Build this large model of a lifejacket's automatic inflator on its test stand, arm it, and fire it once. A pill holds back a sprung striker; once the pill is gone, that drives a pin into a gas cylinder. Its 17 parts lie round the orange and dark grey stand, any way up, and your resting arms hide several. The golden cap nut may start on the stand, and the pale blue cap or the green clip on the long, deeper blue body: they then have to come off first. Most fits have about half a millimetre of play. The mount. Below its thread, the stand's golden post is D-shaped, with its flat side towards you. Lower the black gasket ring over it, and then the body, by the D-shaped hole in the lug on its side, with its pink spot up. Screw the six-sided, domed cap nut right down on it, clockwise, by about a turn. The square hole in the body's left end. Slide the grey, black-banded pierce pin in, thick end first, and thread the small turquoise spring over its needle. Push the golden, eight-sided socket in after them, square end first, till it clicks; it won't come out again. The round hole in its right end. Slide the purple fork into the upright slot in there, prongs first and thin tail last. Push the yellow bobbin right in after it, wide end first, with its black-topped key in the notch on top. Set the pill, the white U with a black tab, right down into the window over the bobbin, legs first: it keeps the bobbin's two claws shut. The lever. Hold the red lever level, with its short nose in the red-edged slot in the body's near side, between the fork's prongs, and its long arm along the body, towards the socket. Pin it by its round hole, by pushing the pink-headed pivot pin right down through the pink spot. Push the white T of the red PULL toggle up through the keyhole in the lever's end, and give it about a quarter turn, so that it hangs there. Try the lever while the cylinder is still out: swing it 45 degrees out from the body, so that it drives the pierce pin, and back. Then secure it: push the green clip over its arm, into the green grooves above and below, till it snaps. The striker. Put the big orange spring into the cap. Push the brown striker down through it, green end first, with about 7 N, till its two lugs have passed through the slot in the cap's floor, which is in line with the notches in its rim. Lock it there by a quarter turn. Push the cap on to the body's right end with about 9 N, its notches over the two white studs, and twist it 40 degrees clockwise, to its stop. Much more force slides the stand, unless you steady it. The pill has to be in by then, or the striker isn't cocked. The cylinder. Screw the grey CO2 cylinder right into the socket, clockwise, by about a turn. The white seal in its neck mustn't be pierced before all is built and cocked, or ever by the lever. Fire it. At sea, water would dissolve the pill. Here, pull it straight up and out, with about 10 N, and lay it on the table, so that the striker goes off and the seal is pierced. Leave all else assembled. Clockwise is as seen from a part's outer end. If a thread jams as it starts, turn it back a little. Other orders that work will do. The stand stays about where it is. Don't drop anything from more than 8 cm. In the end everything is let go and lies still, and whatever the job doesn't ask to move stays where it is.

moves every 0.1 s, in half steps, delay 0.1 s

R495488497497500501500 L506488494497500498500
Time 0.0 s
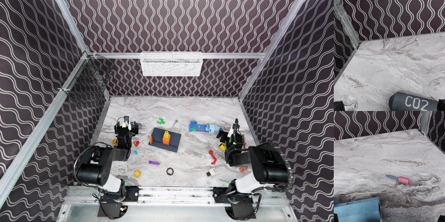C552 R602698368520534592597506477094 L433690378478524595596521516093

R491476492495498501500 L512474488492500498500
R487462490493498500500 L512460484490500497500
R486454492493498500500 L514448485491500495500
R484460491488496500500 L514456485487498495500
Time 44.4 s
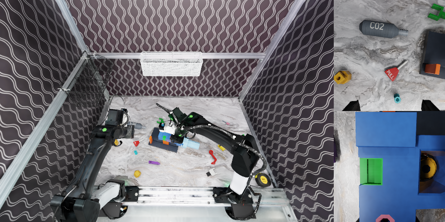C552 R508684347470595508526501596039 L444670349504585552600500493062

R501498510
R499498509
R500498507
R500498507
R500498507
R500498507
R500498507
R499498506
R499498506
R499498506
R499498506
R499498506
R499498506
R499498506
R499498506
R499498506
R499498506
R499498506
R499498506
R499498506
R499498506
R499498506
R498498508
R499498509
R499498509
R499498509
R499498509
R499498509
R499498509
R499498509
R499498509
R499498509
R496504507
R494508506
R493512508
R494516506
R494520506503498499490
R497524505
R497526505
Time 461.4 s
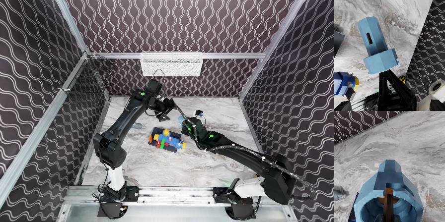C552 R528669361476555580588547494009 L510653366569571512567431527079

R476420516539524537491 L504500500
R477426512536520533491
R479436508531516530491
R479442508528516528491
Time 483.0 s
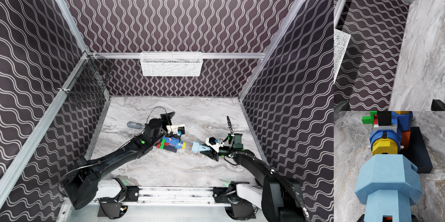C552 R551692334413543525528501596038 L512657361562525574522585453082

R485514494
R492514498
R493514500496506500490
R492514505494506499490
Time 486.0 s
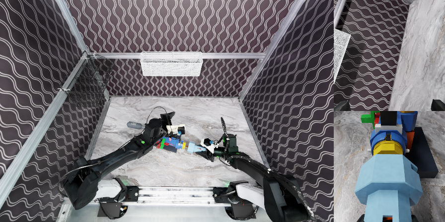C552 R545694335414543526529500596038 L512657361562525574522585453082

hold
R499500497
R498500496502500501490
R498498496
hold
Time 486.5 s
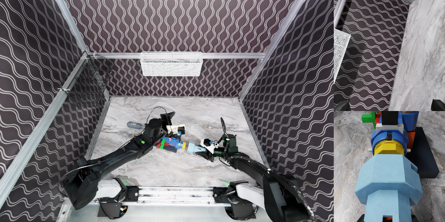C552 R545695334414543526529500596038 L512657361562525574522585453082

R501494503
R500494504
R501494503
R501494503
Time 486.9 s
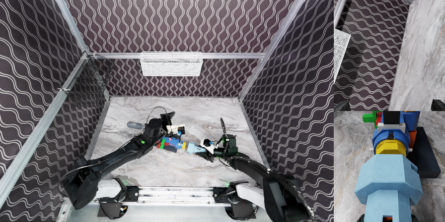C552 R545695334414543526529500596038 L512657361562525574522585453082

R502496501
hold
hold
hold
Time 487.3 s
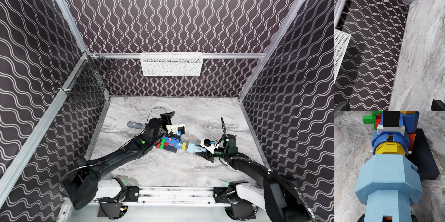C552 R545694334413543526529499596038 L512657361562525574522585453082

hold
R497498505
R494496510503500499490
R494496510
R490496513
R488496512
R486496512
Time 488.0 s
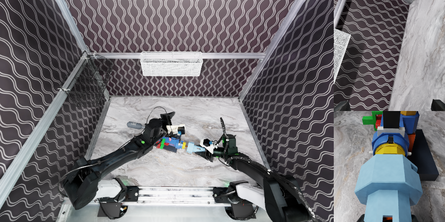C552 R544694335414543526529499596038 L512657361562525574522585453082

R485494514
R482498515
R481500512
R480498514
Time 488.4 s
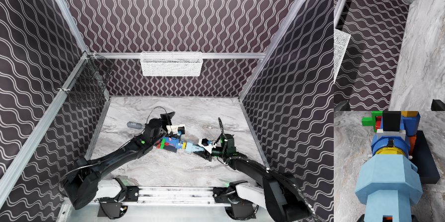C552 R542694335414543527529498596038 L512657361562525574522585453082

R480496514
R486496512
R485498510497502501490
R482498508
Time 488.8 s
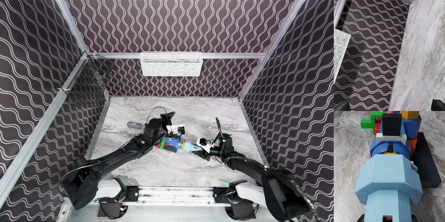C552 R540694336414543527529498596038 L512657361562525574522585453082

R484498507
R490500506
R494500506
R495500504
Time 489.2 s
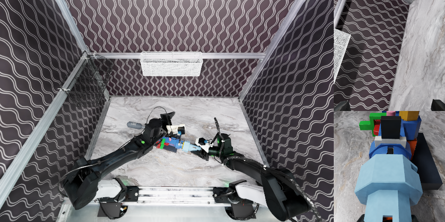C552 R538694336414543527530498596038 L512657361562525574522585453082

R495500504
R495500504
R495500504
R498498503
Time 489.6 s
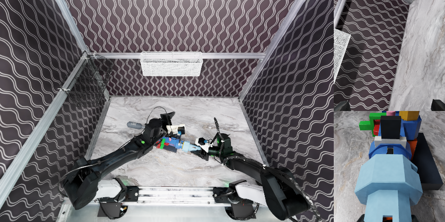C552 R538694337414542527529499596038 L512657361562525574522585453082

R498498503
hold
hold
hold
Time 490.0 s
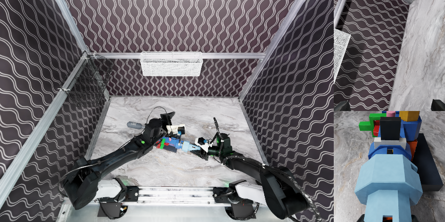C552 R538694337414543527529498596038 L512657361562525574522585453082

hold
R496496502499498502490
R491494504
R489492503501496503490
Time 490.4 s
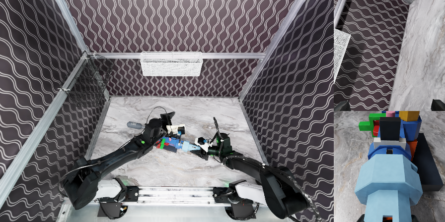C552 R537694337414543526529499596038 L512657361562525574522585453082

R489490503
R486488504505496503490
R485486503505496503490
R484486504507496504490
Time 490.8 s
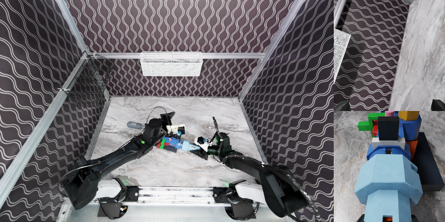C552 R537695337414543526529500596038 L512657361562525574522585453082

R481484505507496504490
R500500500500500500490
hold
hold
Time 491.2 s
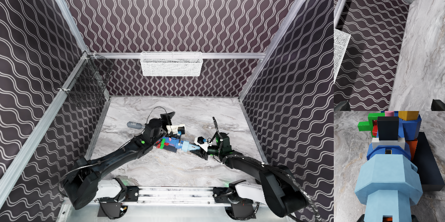C552 R537695337414543526529501596038 L512657361562525574522585453082

hold
R503498499
R507498500504500500490
R507498500
R504498500
R504498498
R504498498
R504498498
R504498498
R502498497
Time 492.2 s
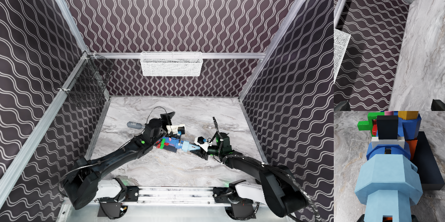C552 R537695337414543526529501596038 L512657361562525574522585453082

R502498497
hold
hold
hold
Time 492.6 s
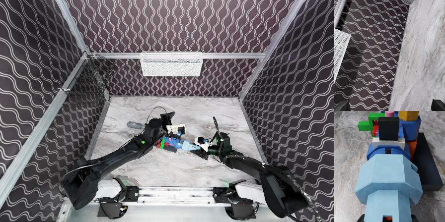C552 R538694337414543526529499596038 L512657361562525574522585453082

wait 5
R494496499
R489492498501496503490
R487490499
R487490502
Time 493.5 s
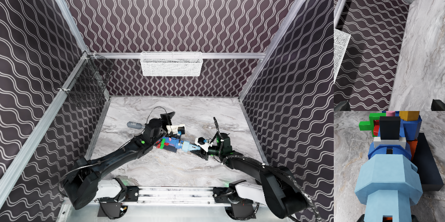C552 R538694337413543526529499596038 L512657361562525574522585453082

R486488504502496504490
R486488504
R484488504
R481488505
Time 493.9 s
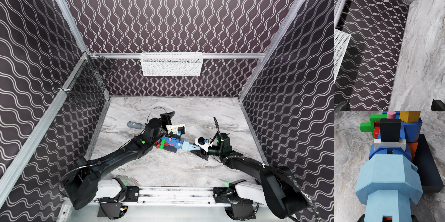C552 R537694337413542526528499596038 L512657361562525574522585453082

R478486506
R477486507503496502490
R474484508505496503490
R472482509505496503490
